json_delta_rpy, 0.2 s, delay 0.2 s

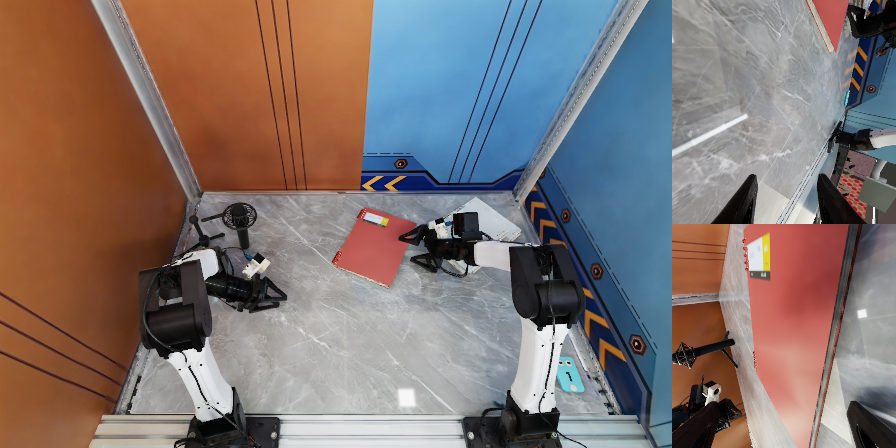R 474 -140 54, 37 78 -51, -21 -47 -86, 94. L 297 231 74, 2 -84 -54, 0 -54 84, 45. Camera -111 77 890, 63 0 -77, 0 -100 0

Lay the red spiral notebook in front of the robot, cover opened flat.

{"right": {"position": {"x": 2.4, "y": 5.5, "z": 2.5}}, "left": {"grip": 0.48}}
